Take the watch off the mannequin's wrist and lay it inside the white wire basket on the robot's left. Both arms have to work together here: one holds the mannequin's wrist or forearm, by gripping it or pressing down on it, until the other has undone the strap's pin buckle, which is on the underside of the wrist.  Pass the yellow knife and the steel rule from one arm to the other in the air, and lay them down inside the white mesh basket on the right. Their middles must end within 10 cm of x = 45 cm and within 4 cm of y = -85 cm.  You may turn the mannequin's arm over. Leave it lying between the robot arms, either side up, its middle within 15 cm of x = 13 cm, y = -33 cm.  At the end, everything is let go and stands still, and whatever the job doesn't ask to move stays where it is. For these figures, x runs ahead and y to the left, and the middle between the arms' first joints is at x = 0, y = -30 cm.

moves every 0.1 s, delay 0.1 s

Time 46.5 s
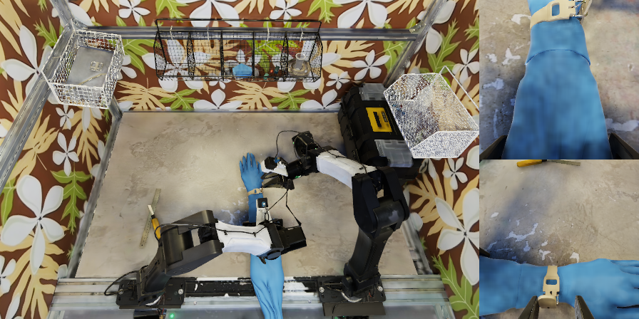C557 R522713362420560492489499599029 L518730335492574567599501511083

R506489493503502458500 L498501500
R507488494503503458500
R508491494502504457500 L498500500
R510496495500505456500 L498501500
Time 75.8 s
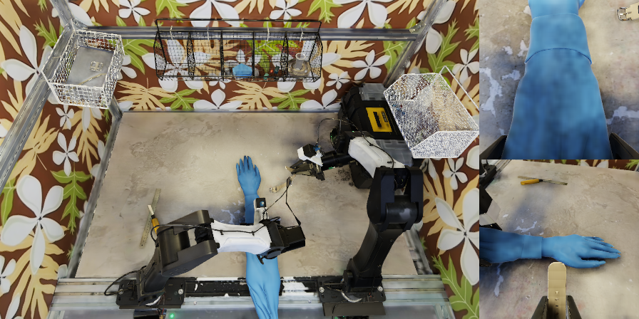C557 R545698366410544496493495600013 L515729332488578562599507511083

R481449484492502505500 L510487509507500495490
R476449486492504505500 L508489508506500496490
R467456489492503505500 L505498507506500498490
R461465492492503504500 L502508506505500499490
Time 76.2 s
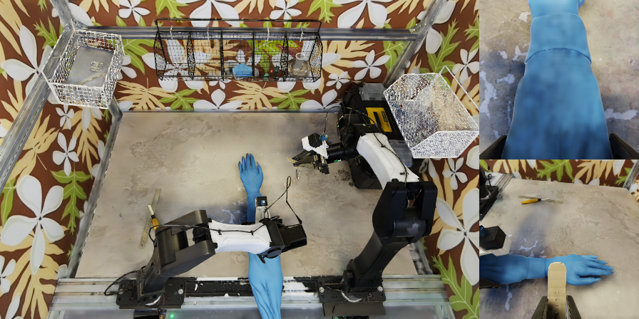C557 R542681363408540500498494600013 L517726333491577563599503511083

R457479497492502503500 L500516504503500500490
R457491500493502502500 L497524502
R457502501493501501500 L494524500500500504490
R458509503494501500500 L492522499500499505490
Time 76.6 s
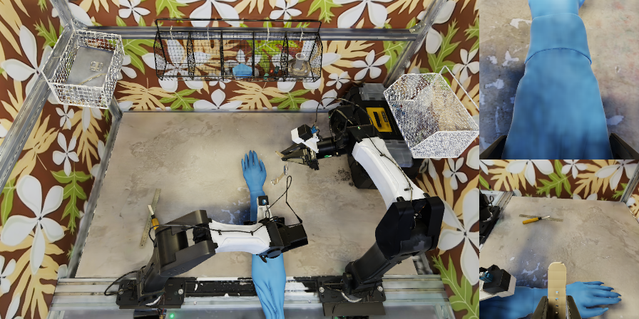C557 R531671361407536501499496600013 L520726335495575566599497511083

R469511505495501499500 L492521499500499505490
R481511505497502498500 L491521499500499506490
R490511504497502498500 L491521499500500506514
R493512502498501497500 L491521499500500506510
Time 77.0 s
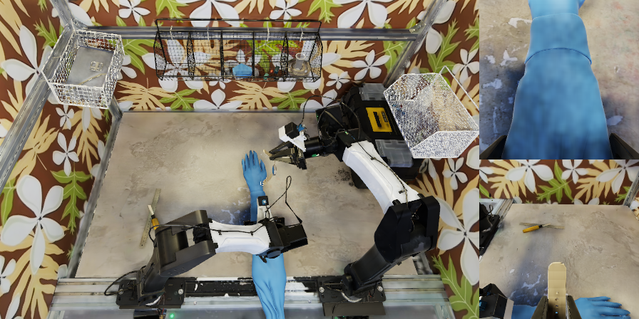C557 R523670361406535500500499600013 L520727335495575566599497511083

R493512500498500497500 L491519499499500506510
R493511499499499497500 L492520494496500505500
R494511499 L492521492494501505500
R496509499 L494516492494501503500
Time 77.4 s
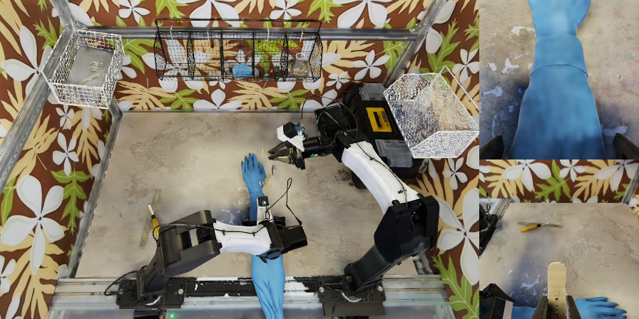C557 R522671362407536501501500600013 L519728337493571570599499511092

R498508501 L498509493494501501500
R499507501 L499506494495501501500
R499506501 L499491489495500501500
R499505501 L500476485497500501500
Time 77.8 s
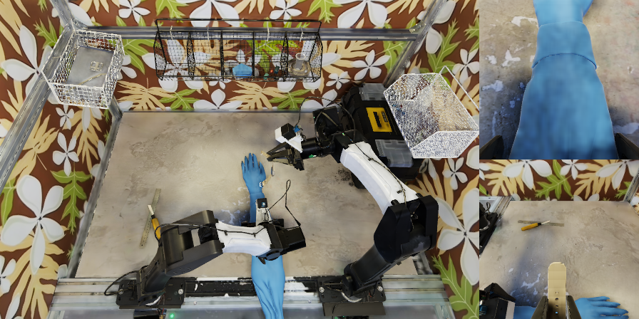C557 R522672361407537501501500600013 L518730336492573568599500511092

R500503501 L498461482497501501500
L498450480499502499500
L487438489500510492500
L478432499501516485500
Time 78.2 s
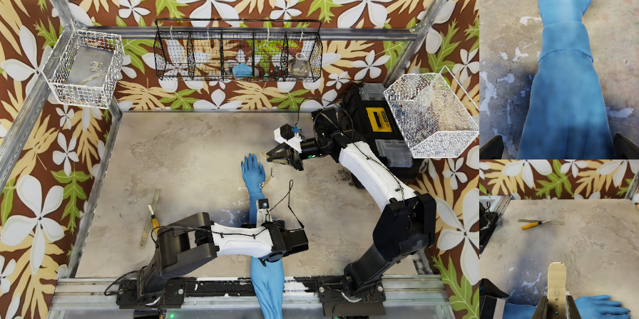C557 R522673362407538500501501600013 L517724331492575566600502510092

L468432509502524479500
L471434518502529474500
L481439521504534473500
L492439520507538473500
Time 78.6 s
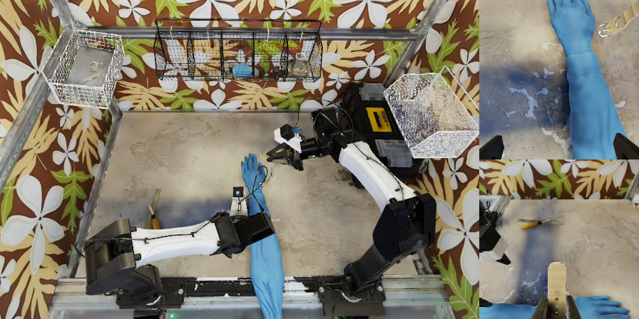C557 R522673362407538500501501600013 L501707334515575564599486493092

L504442519511542475500
L510443518515544477500
L518445517519546479486
L523444515523547480486
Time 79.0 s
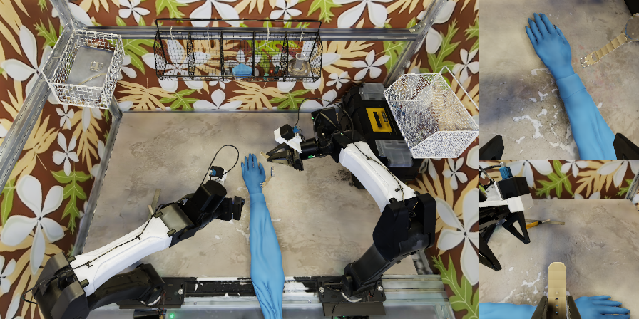C557 R522674362407538500500501600013 L494695342547567557588466467089

L527443514527547481480
L530442514530547481488
L532441516533546482483
L532434518536544481489
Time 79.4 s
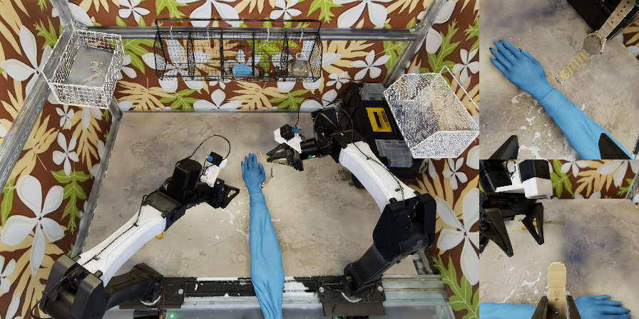C557 R522674361407538500500501600013 L496690349573554542566461436065

L530430518539543480483
L527431517539542480489
L523435516539541481484
L520438515538540481489
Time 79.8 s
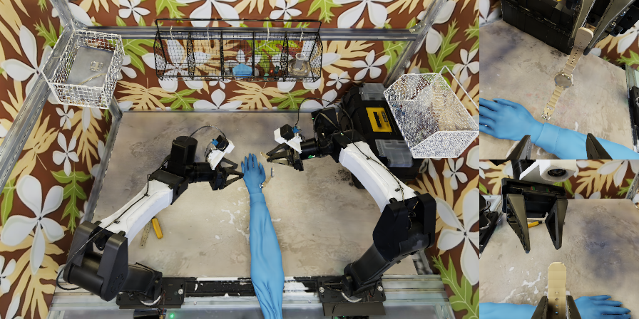C557 R522674361407538500500501600013 L502681357590537525537468413046

L514449505531530485494
L508461495523521488500
L503471488516513492500
L502474491513508493500
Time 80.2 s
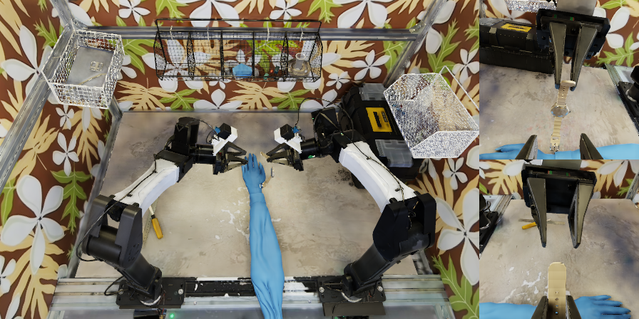C557 R522674361407538500500501600013 L507672362598521504507486401036

L502476495511506494500
L501476496510505495500
L501479497509504496500
L500483499507502497500
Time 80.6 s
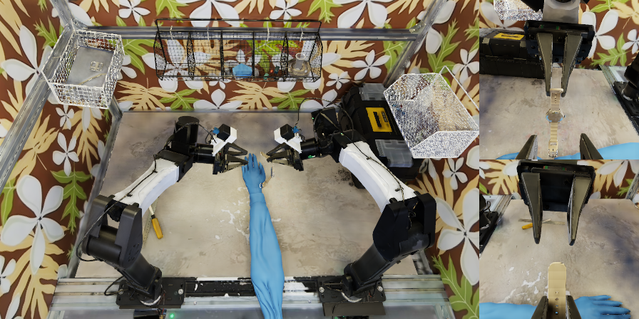C557 R522673362407538500500501600013 L507669360598518500502492400036

L500489499504501498500
L499494499
L499496500
L499497500
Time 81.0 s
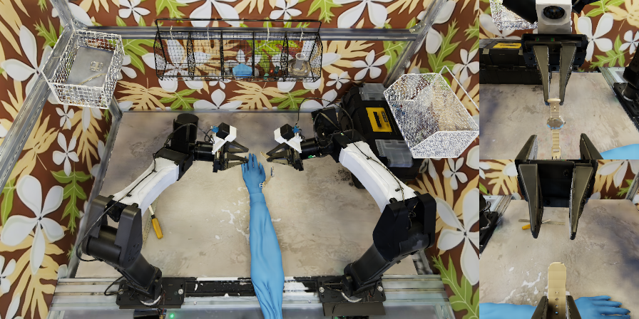C557 R522673362407538500500501600013 L508666360599516499499496400036

L499497500
hold
hold
hold
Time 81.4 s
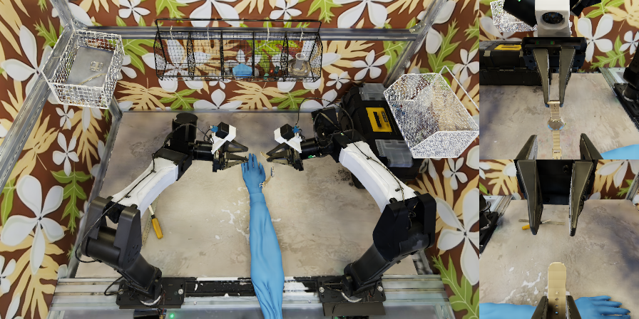C557 R522673361407538500500501600013 L507665360599515499500497400036

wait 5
L510503501
L518505502
L518505503
L521506504
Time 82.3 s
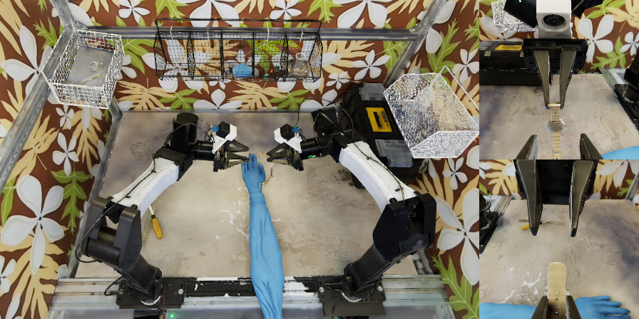C557 R522673361407538500500501600013 L509664360599515499500497400036

L521509507
L521512508
L519513508
L517512507
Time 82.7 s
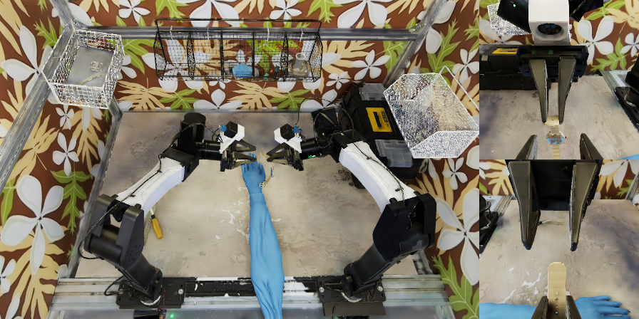C557 R522673361407538500500501600013 L514664360599515499499498400036

L515511507
L516511506
L516512505
L514512505
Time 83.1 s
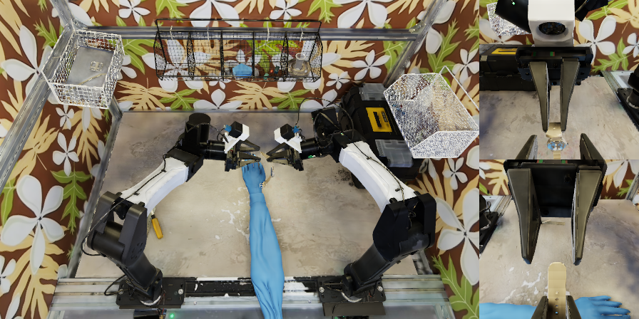C557 R522673361407538500500501600013 L517665360599515499500498400036

L511511505
L509510505
L508510505499499501495
L507511505499499501495
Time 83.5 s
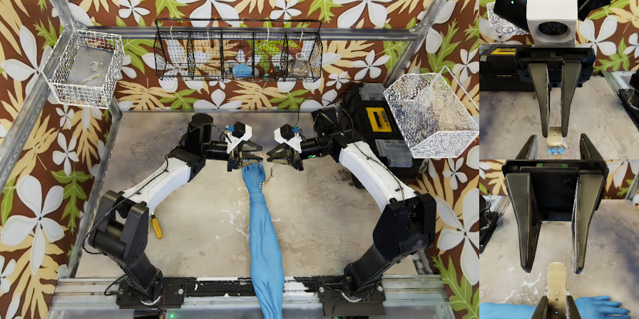C557 R522673361407538500500501600013 L518665361599515500500498400036

L507511504499499501490
L507511504499499501490
L506510503499500501490
L503507502499500501490
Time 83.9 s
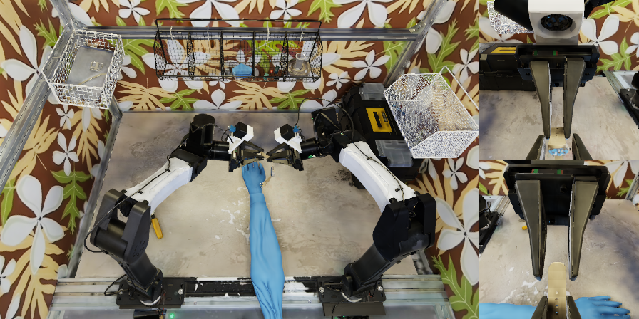C557 R522673361407538500500501600013 L519666361599516500501497400022

L501502501500500500490
L500499500501500500492
L500499500501500500493
L500499500501500500495
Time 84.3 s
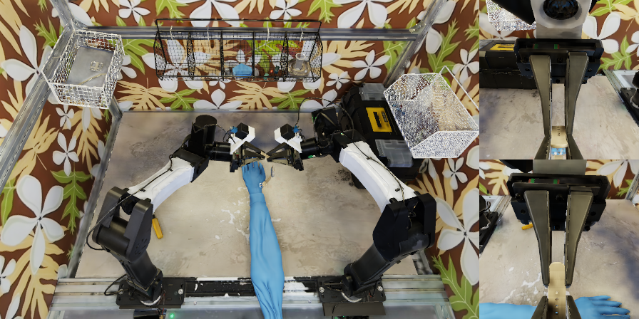C557 R522673362407538500500501600013 L520668362599516500501496400013

L500499500501500500495
L500499500500500500505
hold
hold
